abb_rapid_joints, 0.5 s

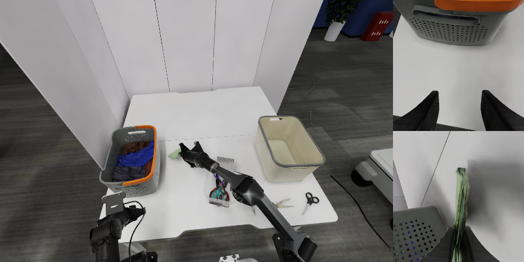R joints 42 155 -135 -1 21 91, 537 141 74, 62 52 -59, -45 -37 -81, 6. L joints 17 37 -33 -6 56 9, 172 347 216, 56 11 -82, 18 -98 -1, 41. Camera -94 70 936, 69 -3 -73, -7 -100 -3
T_ROB_R: MoveAbsJ [41.6,155.0,-134.6,-1.2,20.7,91.4], vmax, fine, tool0;
T_ROB_R: g_MoveTo 6.2;
T_ROB_L: MoveAbsJ [16.8,36.8,-32.7,-6.4,56.0,9.5], vmax, fine, tool0;
T_ROB_L: g_MoveTo 41.3;

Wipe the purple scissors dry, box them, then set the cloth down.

T_ROB_R: MoveAbsJ [42.1,157.3,-137.9,-1.6,22.2,91.4], vmax, fine, tool0;
T_ROB_R: g_MoveTo 0.0;
T_ROB_L: MoveAbsJ [16.8,36.8,-32.6,-6.6,55.8,9.5], vmax, fine, tool0;
T_ROB_L: g_MoveTo 41.4;
